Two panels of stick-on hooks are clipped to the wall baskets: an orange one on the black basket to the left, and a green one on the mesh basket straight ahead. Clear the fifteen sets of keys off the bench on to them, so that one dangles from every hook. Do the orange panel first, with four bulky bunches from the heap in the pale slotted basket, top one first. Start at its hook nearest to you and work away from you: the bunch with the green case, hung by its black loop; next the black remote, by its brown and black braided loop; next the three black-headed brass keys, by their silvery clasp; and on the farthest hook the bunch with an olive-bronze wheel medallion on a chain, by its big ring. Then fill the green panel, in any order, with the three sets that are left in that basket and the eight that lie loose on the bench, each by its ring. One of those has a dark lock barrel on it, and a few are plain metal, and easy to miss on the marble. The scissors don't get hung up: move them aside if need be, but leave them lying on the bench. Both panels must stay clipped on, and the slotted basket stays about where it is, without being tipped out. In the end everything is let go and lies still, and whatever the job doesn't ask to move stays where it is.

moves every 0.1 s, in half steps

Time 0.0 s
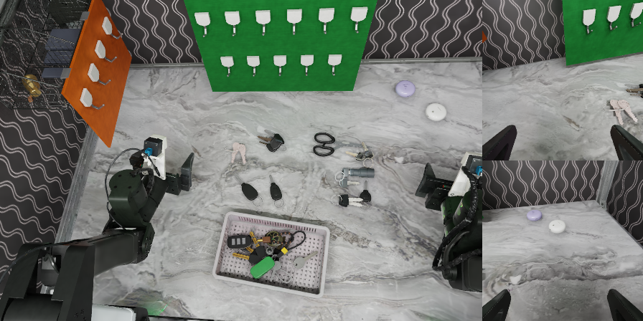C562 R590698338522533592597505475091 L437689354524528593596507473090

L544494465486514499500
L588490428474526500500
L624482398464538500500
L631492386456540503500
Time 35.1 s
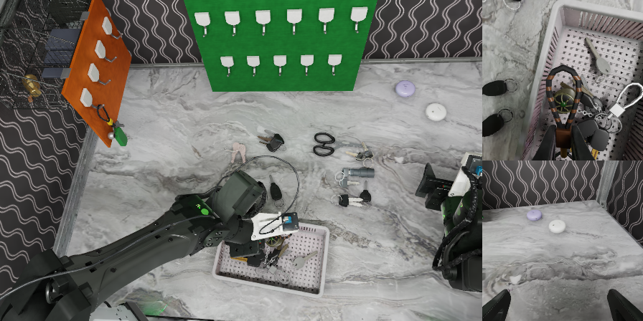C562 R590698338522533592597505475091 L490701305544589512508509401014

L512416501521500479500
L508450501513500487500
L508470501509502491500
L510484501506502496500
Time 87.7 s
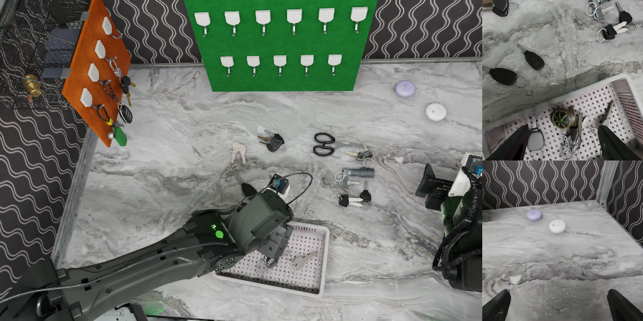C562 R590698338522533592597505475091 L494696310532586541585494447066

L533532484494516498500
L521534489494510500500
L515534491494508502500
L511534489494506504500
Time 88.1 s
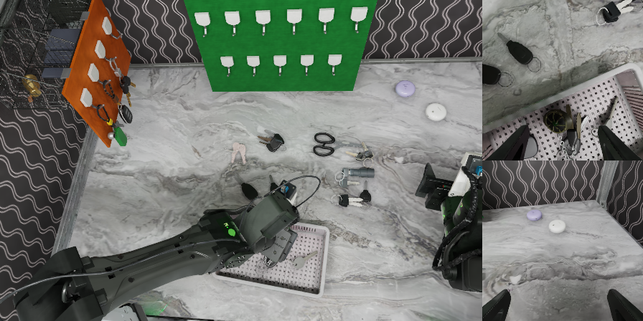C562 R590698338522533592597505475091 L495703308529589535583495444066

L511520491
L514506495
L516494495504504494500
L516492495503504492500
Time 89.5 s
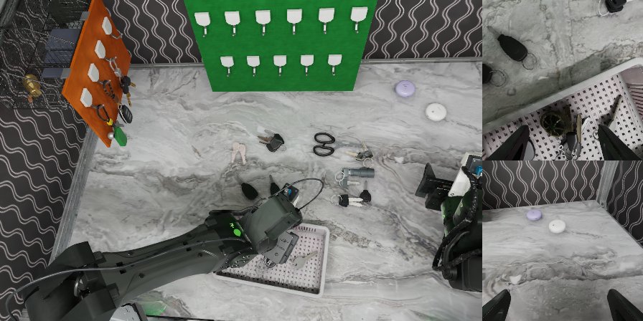C562 R590698338522533592597505475091 L496706308528590533582495443066

L508492498
L508492498
L508492498
L508492498
L508492498
L508492498
L506494498
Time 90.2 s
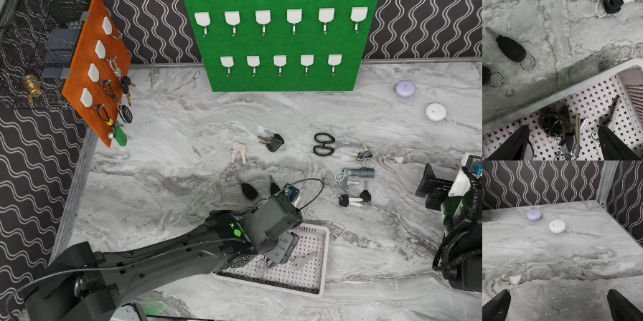C562 R590698338522533592597505475091 L496706308529590533582494443066

L504494498
L502494500
L502494500
L502494500
L500500500502502500500
L498506498500502502500
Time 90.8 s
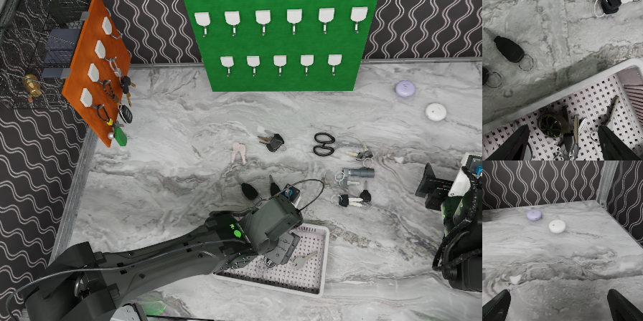C562 R590698338522533592597505475091 L496706308530589533582494443066

L496510498498502504500
L496514498498504506500
L496518498498504506500
L496524498497504508500
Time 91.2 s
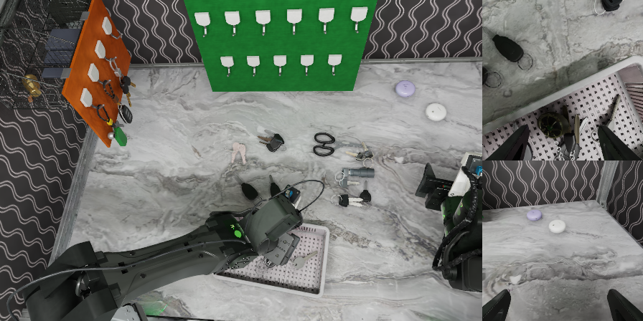C562 R590698338522533592597505475091 L496707307529590533581495442066

L494528496497504508500
L494528496497504508500
L492526497497504508500
L494520498496504506500
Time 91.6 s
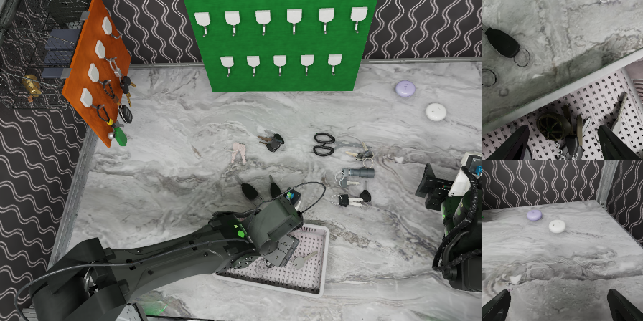C562 R590698338522533592597505475091 L496710307527591531580496441066

L494522498497502508500
L492524499497502508500
L492526499497500508500
L492526499497500508500
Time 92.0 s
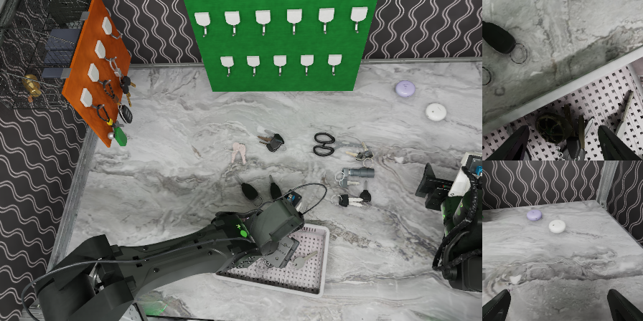C562 R590698338522533592597505475091 L495712306526592530580497440066

L490526499495500508500
L490528499495500508500
L490528497495500510500
L490526497495502510500
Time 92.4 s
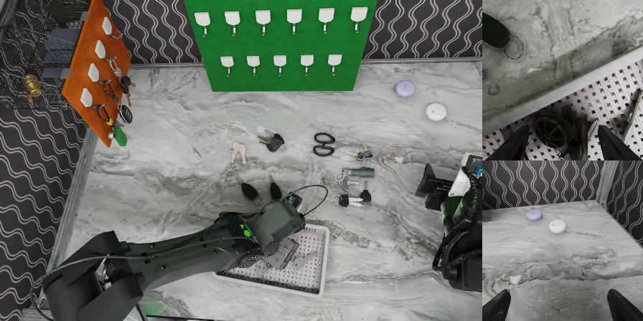C562 R590698338522533592597505475091 L495714306523593528580498440066

L490526499497500508500
L492518500496500506500
L492514500
L492510500
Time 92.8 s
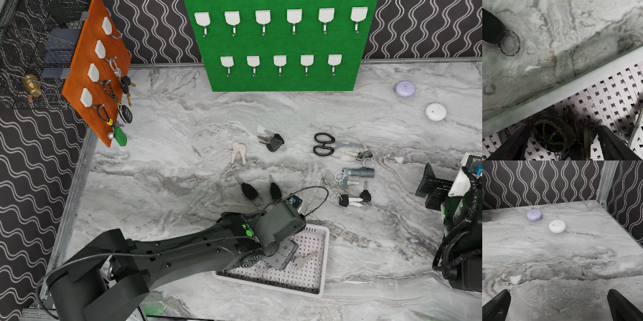C562 R590698338522533592597505475091 L494716306522594527580499440066

L494510498
L494510498
L494510500
L492510500
L492510500
L492510500
L494510500
L494510498
L494510498
L494506498
L494506500
L494506498
L494506498
L494506498
L494506500
L494506498
L496506498
L496506498
L494506498
L494506500
L496506500
L496506498
L496506498
L496506498
L496506500
L496506500
L496506500
L496504500
L496504500
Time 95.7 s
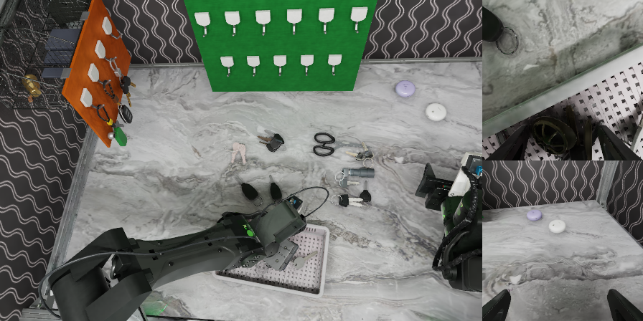C562 R590698338522533592597505475091 L494717305521594526580499440066

L496504500
L496504500
L496504500500500502495
L496504500500500502495
L496504498500500504494
L496504500500500504494
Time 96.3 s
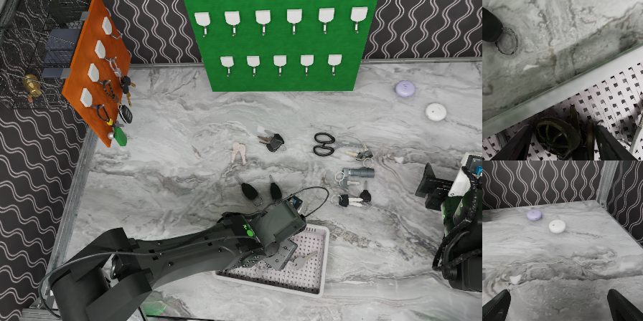C562 R590698338522533592597505475091 L494717306521594526580499440061

L494504500500500504494
L494504500500500504494
L494504500500500504495
L494504500500500504495
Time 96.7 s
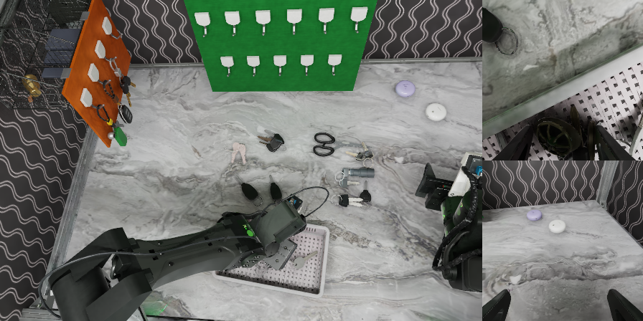C562 R590698338522533592597505475091 L494717306521594526580499440058

L500470498506500494507
L508436498511500483500
L510406495516498475500
L518382495520498469500
